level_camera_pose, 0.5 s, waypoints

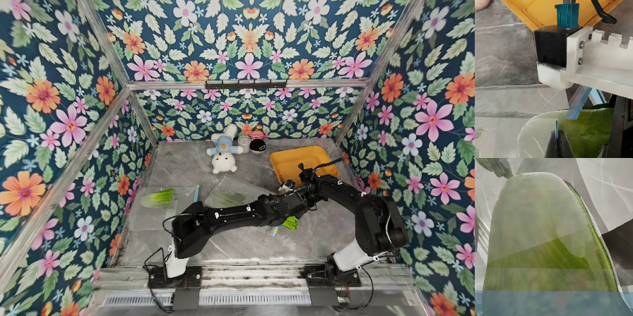R 196 803 347, -63 76 -17, 66 64 39, 72. L 161 747 378, 20 73 65, 86 18 -47, 2. Camera 890, -1 77 64, 100 1 0
R549701337437576483566564539072 L540687344520573565586518453002

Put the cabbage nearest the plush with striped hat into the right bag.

R549700337436575483565565539085 L540687344520573565586518453000
